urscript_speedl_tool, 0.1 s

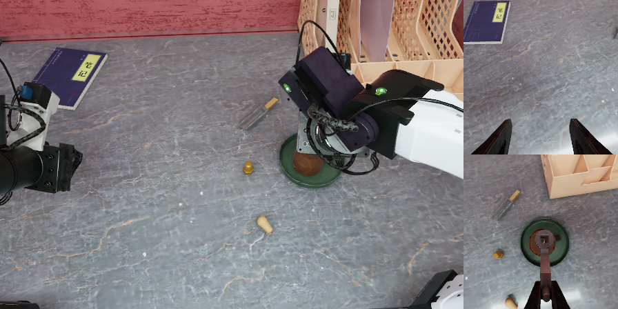R 152 537 405, 7 81 58, 99 -2 -10, 10. L -275 545 367, 14 73 67, 98 -1 -20, 60. Camera 714, 0 83 56, 100 0 0

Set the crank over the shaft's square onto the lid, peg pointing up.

speedl(in_tool([-0.009, -0.014, 0.017, 0.00, 0.00, 0.00]), a=5) # right
rq_move(255) # right
speedl(in_tool([0.000, 0.012, -0.003, 0.00, 0.00, 0.00]), a=5) # left
rq_move(89) # left
